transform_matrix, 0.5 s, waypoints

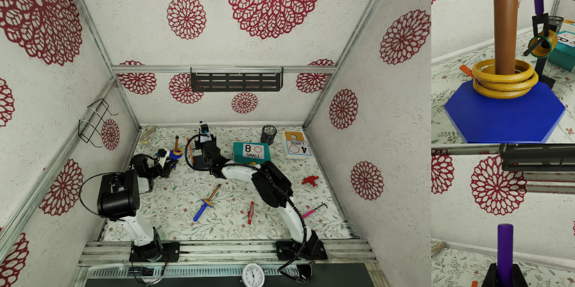R 493 115 239, 97 24 7, 24 -97 -1, 12. L 398 262 115, 71 -66 -25, -68 -73 1, 19. Camera -127 54 885, 64 -1 -77, -1 -100 0
right matrix: -0.062 0.238 0.969 0.493 -0.022 -0.971 0.237 0.115 0.998 -0.007 0.065 0.239; gripper: 0.012
left matrix: 0.187 -0.678 0.711 0.398 -0.162 -0.735 -0.659 0.262 0.969 0.008 -0.247 0.115; gripper: 0.019

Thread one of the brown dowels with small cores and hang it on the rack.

right matrix: -0.047 0.237 0.970 0.492 -0.014 -0.971 0.237 0.113 0.999 -0.002 0.049 0.228; gripper: 0.000
left matrix: 0.186 -0.678 0.711 0.398 -0.162 -0.735 -0.658 0.263 0.969 0.007 -0.246 0.115; gripper: 0.000
